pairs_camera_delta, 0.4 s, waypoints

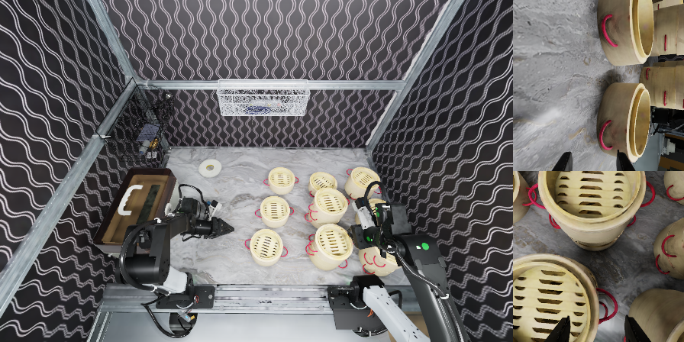R 338 204 724, -10 12 99, 98 -15 12, 43. L -112 241 868, 86 21 47, 51 -43 -74, 34. Camera 895, 0 -62 -79

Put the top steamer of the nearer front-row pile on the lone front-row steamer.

R: position x=-1 y=+3 z=-1 rotation rx=+0.5 ry=-0.3 rz=-0.5 grip=-3 | L: position x=+20 y=+18 z=-15 rotation rx=-8.9 ry=+5.0 rz=+2.8 grip=-1
